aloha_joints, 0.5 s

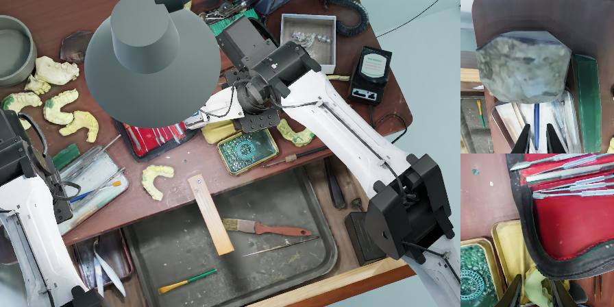R joints 20 151 139 -66 -11 -69, 510 -11 22, 13 26 -96, 99 -3 13, 33. L joints 10 134 115 -68 -3 -84, 457 322 38, 3 6 -100, 100 7 4, 19. Camera 189 109 1065, 24 -8 -97, -32 -95 0
[0.174, 2.340, 2.008, -1.194, -0.048, -1.465, 0.20, 0.342, 2.627, 2.427, -1.154, -0.193, -1.200, 0.35]

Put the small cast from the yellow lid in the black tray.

[0.172, 2.334, 1.995, -1.171, -0.052, -1.468, 0.20, 0.342, 2.627, 2.427, -1.154, -0.193, -1.200, 0.35]
